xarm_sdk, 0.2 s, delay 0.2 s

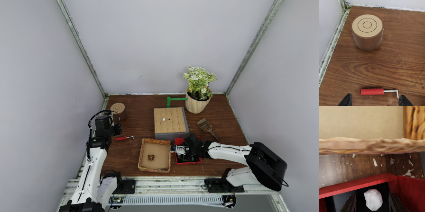R 184 -68 29, 20 46 -86, 98 -13 15, 45. L 297 338 203, 76 8 -64, 11 -99 0, 60. Camera -121 62 873, 65 0 -76, -1 -100 -1
right.set_servo_cartesian([184.3, -68.3, 29.3, 169.9, -28.6, 87.3])
right.set_gripper_position(406)
left.set_servo_cartesian([296.5, 338.5, 202.6, 179.9, -50.0, 6.2])
left.set_gripper_position(543)

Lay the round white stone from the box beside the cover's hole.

right.set_servo_cartesian([181.9, -70.9, 22.2, 170.8, -27.6, 87.0])
right.set_gripper_position(412)
left.set_servo_cartesian([296.5, 338.4, 202.8, 179.9, -50.0, 6.3])
left.set_gripper_position(553)
